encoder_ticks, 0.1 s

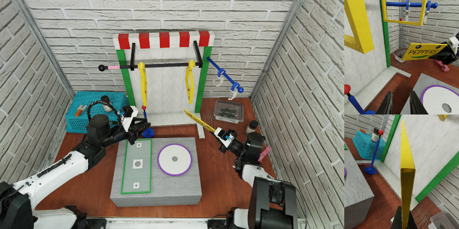R joints -13 78 26 41 -58 -36, 347 -240 201, 70 71 -11, 67 -59 45, 4. L joints -27 74 47 18 29 3, 332 46 287, 55 -82 -15, -82 -56 4, 23. Camera -115 -57 903, 62 0 -78, 0 -100 1
1895,2930,2341,2512,1384,1633,4,1745,2895,2578,2252,2376,2078,23

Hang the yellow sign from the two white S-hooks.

1896,2895,2387,2419,1442,1776,0,1741,2879,2557,2236,2393,2119,23
